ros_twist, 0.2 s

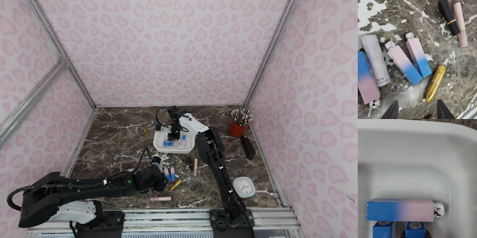R 439 -14 26, 2 34 -94, 100 -6 0, 19. L 160 17 71, 36 -48 -80, -30 -87 39, 45. Camera -115 -56 885, 64 -1 -77, -1 -100 1

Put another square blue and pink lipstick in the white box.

right_twist: {linear: {x: 0.000, y: 0.000, z: 0.000}, angular: {x: 0.00, y: 0.00, z: 0.00}}
right_gripper: {position: 0.000}
left_twist: {linear: {x: -0.049, y: -0.034, z: -0.013}, angular: {x: 0.15, y: -0.41, z: -0.43}}
left_gripper: {position: 0.045}
